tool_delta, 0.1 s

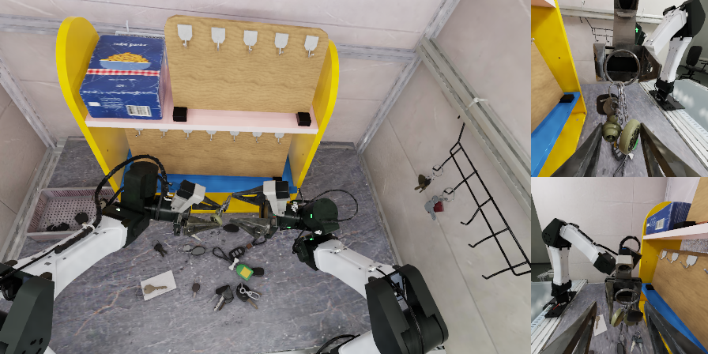R 13 565 314, -99 -16 1, 0 0 100, 61. L -32 624 321, 99 11 -4, -3 -2 -100, 46. Camera 861, 11 81 58, 99 -14 0

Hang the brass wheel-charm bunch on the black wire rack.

R504508515497501499501 L500500500500500500490
